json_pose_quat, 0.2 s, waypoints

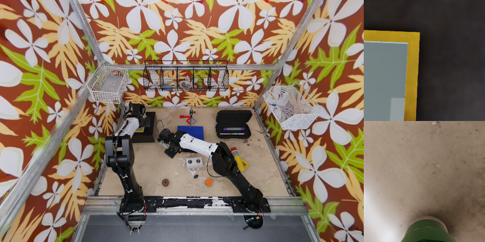R 294 139 42, 14 21 -97, 83 -55 0, 43. L 494 330 111, 56 0 -83, 2 -100 1, 0. Camera -125 60 896, 63 1 -78, 0 -100 -1
{"right": {"position": [0.294, 0.139, 0.042], "rotation": [0.058, -0.874, -0.469, -0.112], "gripper": 0.043}, "left": {"position": [0.494, 0.330, 0.111], "rotation": [0.002, 0.957, 0.010, 0.291], "gripper": 0.000}}

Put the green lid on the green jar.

{"right": {"position": [0.293, 0.138, 0.041], "rotation": [0.059, -0.874, -0.469, -0.114], "gripper": 0.038}, "left": {"position": [0.494, 0.355, 0.105], "rotation": [-0.006, 0.958, 0.007, 0.288]}}
